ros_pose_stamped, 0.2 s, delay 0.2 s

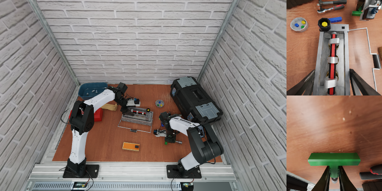R 193 -258 17, -5 -19 -98, 96 -26 1, 19. L 376 10 101, -11 -61 -79, -98 18 0, 64. Camera -123 -59 886, 64 0 -77, 0 -100 1
right_pose: {position: {x: 0.1926, y: -0.2577, z: 0.0167}, orientation: {x: 0.791, y: 0.603, z: -0.077, w: 0.062}}
right_gripper: {position: 0.0190}
left_pose: {position: {x: 0.3762, y: 0.0097, z: 0.1009}, orientation: {x: 0.606, y: -0.726, z: 0.210, w: 0.248}}
left_gripper: {position: 0.0643}

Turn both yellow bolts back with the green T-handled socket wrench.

right_pose: {position: {x: 0.1927, y: -0.2575, z: 0.0167}, orientation: {x: 0.791, y: 0.603, z: -0.078, w: 0.061}}
right_gripper: {position: 0.0000}
left_pose: {position: {x: 0.3759, y: 0.0099, z: 0.1008}, orientation: {x: 0.607, y: -0.726, z: 0.209, w: 0.249}}
left_gripper: {position: 0.0840}
